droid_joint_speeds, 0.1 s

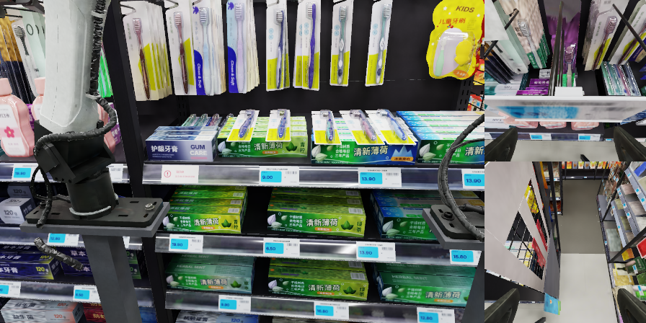R joints -80 92 98 -80 -56 -72, 194 -583 306, 85 0 -53, 1 -100 1, 94. L joints 74 68 79 -76 52 61, 190 478 307, 83 2 -55, 1 -100 -2, 94. Camera -427 1 281, 91 14 -40, 13 -99 -5

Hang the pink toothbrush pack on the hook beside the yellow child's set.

[-0.08, -0.64, -0.66, 0.22, 0.26, 0.59, 0.43, 0.00, 0.00, 0.00, 0.00, 0.00, 0.00, 0.00]
